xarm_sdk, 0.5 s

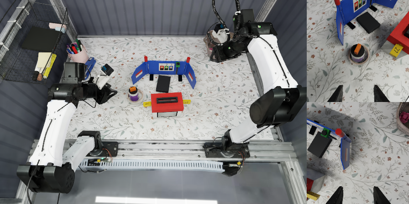R 356 -243 238, 39 25 -89, 38 -92 -9, 39. L 210 217 198, 49 -51 -71, -72 -69 0, 40. Camera -196 23 840, 47 2 -88, 1 -100 -1
right.set_servo_cartesian([356.0, -242.8, 238.2, -173.9, -27.0, 19.7])
right.set_gripper_position(365)
left.set_servo_cartesian([209.8, 216.5, 197.6, -179.7, -45.0, -46.3])
left.set_gripper_position(372)

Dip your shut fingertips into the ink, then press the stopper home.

right.set_servo_cartesian([326.9, -311.7, 252.9, -179.7, -24.7, -1.2])
right.set_gripper_position(373)
left.set_servo_cartesian([209.8, 216.6, 197.7, -179.7, -45.0, -46.3])
left.set_gripper_position(375)
